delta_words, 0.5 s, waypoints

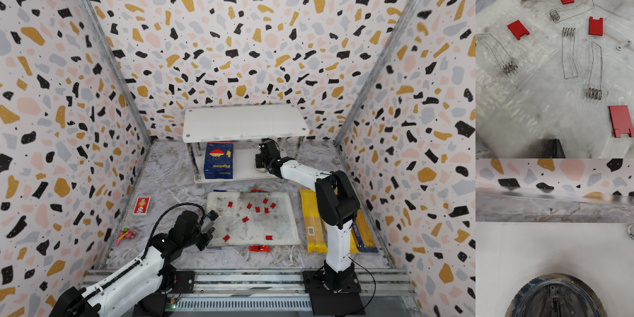R 137 738 645, -7 63 78, 99 -1 10, 5. L -93 806 305, 54 69 47, 66 -1 -75, 0. Camera 864, 1 76 65, 100 -1 0

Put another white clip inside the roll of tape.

R right 3 down 6 near 5 tipnear 2 tipright 1 close 4 L left 1 down 2 near 1 tipaway 0
